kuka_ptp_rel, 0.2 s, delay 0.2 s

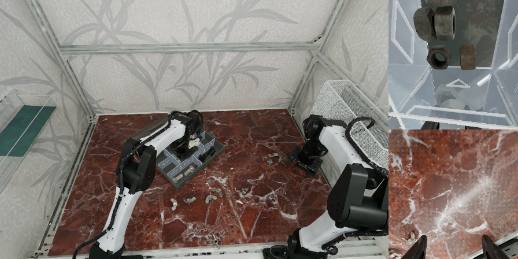R joints -15 91 75 -74 0 30, 266 -373 123, -1 1 -100, -70 -72 0, 59. L joints -32 137 119 -71 -7 18, 408 76 34, 7 9 -99, -76 -64 -11, 24. Camera -120 36 816, 67 -3 -74, -5 -100 0

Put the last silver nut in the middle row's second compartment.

R: GRIP(59.9)
L: PTP_REL {A1 -0.01, A2 -0.06, A3 -0.03, A4 0.00, A5 0.00, A6 -0.01}
L: GRIP(0.0)
